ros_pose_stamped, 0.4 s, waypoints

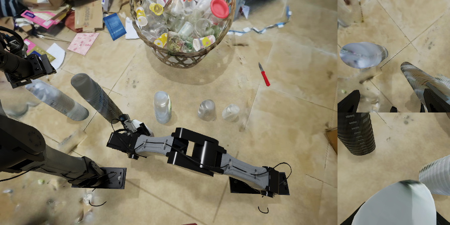R 222 198 139, 65 19 -74, 44 -88 17, 73. L 337 494 422, 34 14 -93, 44 -90 2, 92. Camera -10 -7 920, 38 6 -92, 3 -100 -5
right_pose: {position: {x: 0.2224, y: 0.1982, z: 0.1395}, orientation: {x: -0.899, y: -0.244, z: -0.364, w: 0.006}}
right_gripper: {position: 0.0728}
left_pose: {position: {x: 0.3367, y: 0.4942, z: 0.4219}, orientation: {x: -0.956, y: -0.224, z: -0.186, w: 0.031}}
left_gripper: {position: 0.0917}

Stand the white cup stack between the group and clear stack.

right_pose: {position: {x: 0.2245, y: 0.1996, z: 0.1477}, orientation: {x: -0.900, y: -0.245, z: -0.360, w: 0.007}}
right_gripper: {position: 0.0668}
left_pose: {position: {x: 0.3370, y: 0.5580, z: 0.4148}, orientation: {x: -0.867, y: -0.455, z: -0.185, w: 0.080}}
left_gripper: {position: 0.0922}
